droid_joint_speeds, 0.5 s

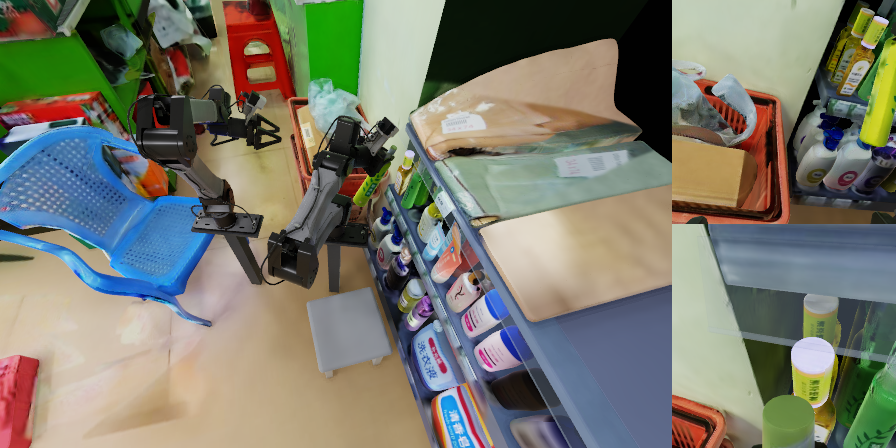R joints -15 17 24 -35 35 21, 162 -308 185, 56 -74 -39, -81 -58 -6, 21. L joints 6 72 39 -32 73 50, 244 40 165, 23 -93 -28, -92 -30 26, 76. Camera -498 -226 786, 56 6 -83, 10 -99 0

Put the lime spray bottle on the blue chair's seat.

[0.45, 0.05, 0.06, 0.11, -0.04, 0.03, 0.84, 0.00, 0.00, 0.00, 0.00, 0.00, 0.00, 0.17]
